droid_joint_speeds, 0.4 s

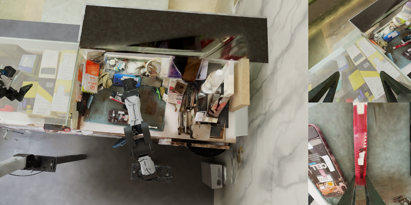R joints 18 118 80 -48 -8 -54, 362 -164 20, 2 16 -99, 96 -29 -3, 20. L joints 2 80 92 -56 17 34, 371 272 339, 70 -27 -66, -54 -81 -24, 92. Camera 138 -314 1186, 21 2 -98, 8 -100 0

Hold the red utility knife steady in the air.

[-0.01, -0.27, 0.05, -0.17, -0.03, -0.09, 1.00, -0.05, -0.10, -0.14, 0.21, 0.13, 0.24, 0.00]
